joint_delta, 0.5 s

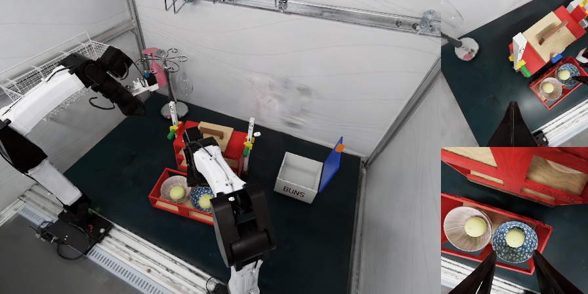R joints 47 98 80 -57 5 20, 262 -43 134, 24 12 -96, 46 -89 0, 61. L joints -10 86 99 -76 10 17, 328 223 292, 43 -25 -87, -49 -87 1, 0. Camera -134 -299 817, 61 30 -73, 44 -90 0

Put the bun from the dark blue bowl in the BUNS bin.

R501520499470486495501 L500501500502497499500
